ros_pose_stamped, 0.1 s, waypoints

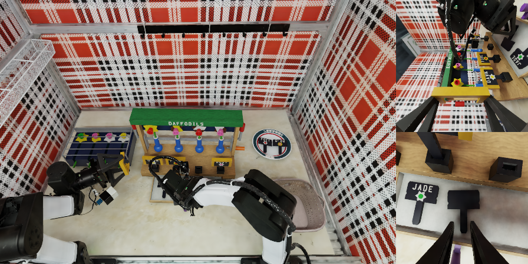R 263 -22 35, 49 7 -87, 13 -99 -1, 30. L 290 192 201, 43 -90 1, 0 -1 -100, 77. Camera -130 -72 877, 64 1 -77, 0 -100 -1
right_pose: {position: {x: 0.2630, y: -0.0217, z: 0.0353}, orientation: {x: -0.965, y: -0.062, z: -0.256, w: 0.020}}
right_gripper: {position: 0.0297}
left_pose: {position: {x: 0.2900, y: 0.1916, z: 0.2009}, orientation: {x: -0.157, y: 0.687, z: -0.693, w: 0.156}}
left_gripper: {position: 0.0772}

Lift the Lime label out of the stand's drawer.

right_pose: {position: {x: 0.2644, y: -0.0246, z: 0.0226}, orientation: {x: -0.966, y: -0.065, z: -0.249, w: 0.020}}
right_gripper: {position: 0.0299}
left_pose: {position: {x: 0.2901, y: 0.1916, z: 0.2006}, orientation: {x: -0.161, y: 0.686, z: -0.692, w: 0.156}}
left_gripper: {position: 0.0362}
